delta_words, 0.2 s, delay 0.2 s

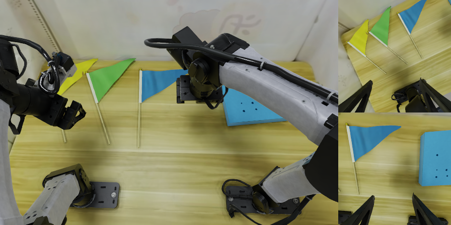R 67 577 326, -2 97 24, 100 1 2, 70. L -261 515 269, 19 91 36, 89 0 -46, 91. Camera 715, -1 90 44, 100 1 0

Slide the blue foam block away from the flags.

R right 59 up 27 near 2 tipaway 6 ccw 1 tipright 1 open 13 L right 0 tipaway 0 open 1
